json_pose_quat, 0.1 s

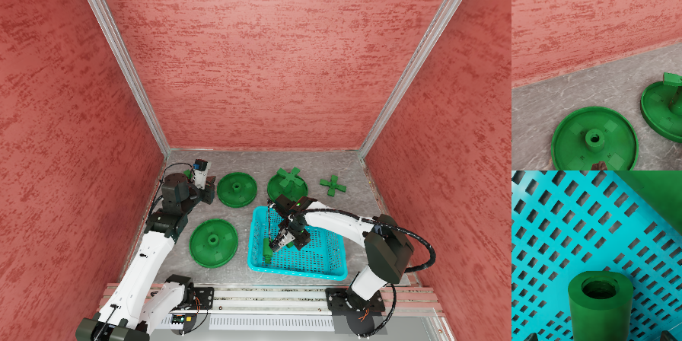R 205 -95 58, 0 -1 -100, 81 59 0, 75. L 329 208 290, 85 -39 -34, -42 -91 0, 1. Camera -110 55 878, 63 0 -77, 0 -100 0
{"right": {"position": [0.205, -0.095, 0.058], "rotation": [0.003, 0.453, 0.891, -0.002], "gripper": 0.075}, "left": {"position": [0.329, 0.208, 0.290], "rotation": [0.124, 0.800, -0.174, 0.561], "gripper": 0.001}}

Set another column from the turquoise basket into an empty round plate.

{"right": {"position": [0.208, -0.092, 0.029], "rotation": [0.005, 0.453, 0.891, 0.009], "gripper": 0.076}}
